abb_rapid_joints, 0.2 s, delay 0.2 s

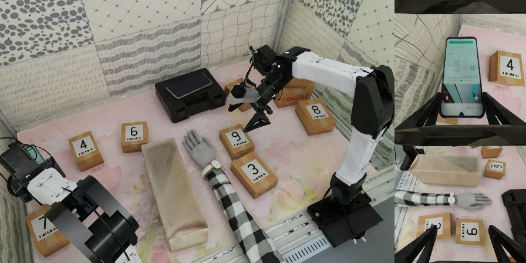R joints 13 98 82 -61 -44 -72, 320 -115 188, -1 71 -71, 100 -1 -1, 91. L joints 27 95 64 -16 8 8, 410 490 133, 65 18 -74, 28 -96 0, 74. Camera -186 270 909, 56 -27 -78, -43 -90 0
T_ROB_R: MoveAbsJ [12.9,97.7,81.7,-61.1,-43.5,-72.1], vmax, fine, tool0;
T_ROB_R: g_MoveTo 91.3;
T_ROB_L: MoveAbsJ [27.3,95.1,63.9,-15.7,7.6,8.1], vmax, fine, tool0;
T_ROB_L: g_MoveTo 74.1;

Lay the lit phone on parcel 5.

T_ROB_R: g_MoveTo 92.0;
T_ROB_L: MoveAbsJ [27.2,97.1,61.0,-11.0,7.3,7.9], vmax, fine, tool0;
T_ROB_L: g_MoveTo 33.9;
